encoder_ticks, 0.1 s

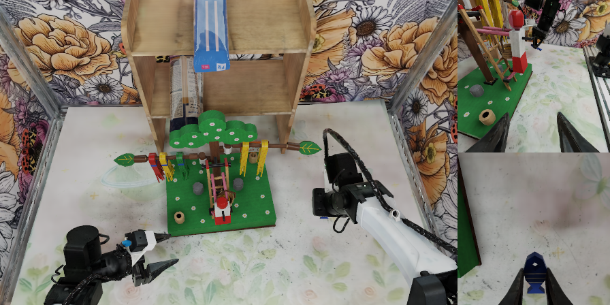R joints 10 92 63 -41 2 12, 348 -252 87, 34 1 -94, -5 -100 -3, 25. L joints -4 56 18 6 62 29, 220 139 149, 33 -91 -24, -94 -34 0, 56. Camera -8 14 926, 53 -2 -85, -2 -100 1
2164,3094,2763,1578,2075,2184,25,2008,2682,2249,2114,2757,2379,56

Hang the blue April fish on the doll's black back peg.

2257,2969,2653,1679,2160,2291,21,2008,2682,2249,2114,2757,2379,56
